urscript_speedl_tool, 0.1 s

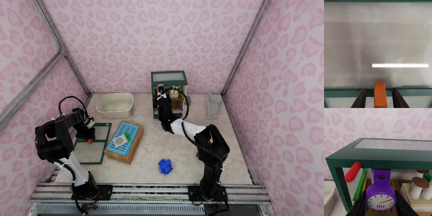R -4 609 629, -8 3 100, 100 -4 8, 41. L -468 860 456, 1 100 3, 100 -1 1, 39. Camera 880, 0 77 64, 100 0 0

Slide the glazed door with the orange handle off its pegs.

speedl(in_tool([-0.002, -0.004, 0.025, 0.00, 0.00, 0.00]), a=5) # right
rq_move(255) # right
speedl(in_tool([0.000, 0.000, 0.000, 0.00, 0.00, 0.00]), a=5) # left
rq_move(144) # left
